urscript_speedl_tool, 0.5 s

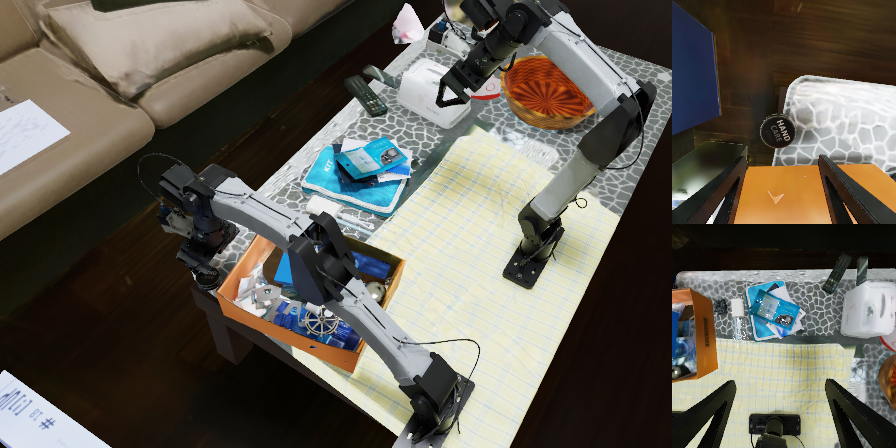R 237 747 989, -41 88 25, 55 2 83, 92. L -260 980 734, -17 98 10, 45 -1 89, 75. Camera 1060, 0 76 65, 100 0 0

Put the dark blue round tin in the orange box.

speedl(in_tool([0.000, 0.000, 0.000, 0.00, 0.00, 0.00]), a=5) # right
rq_move(0) # right
speedl(in_tool([-0.001, 0.001, 0.005, 0.00, -0.01, 0.00]), a=5) # left
rq_move(44) # left
